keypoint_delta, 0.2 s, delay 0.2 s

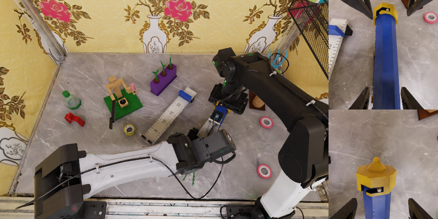R 216 600 342, 11 99 7, 85 -6 -52, 71. L 129 599 221, 35 75 57, 85 1 -53, 46. Camera 726, -2 87 49, 100 2 0

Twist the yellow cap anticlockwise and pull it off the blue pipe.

R500488505490494521498504516 L500500500504500498496500502
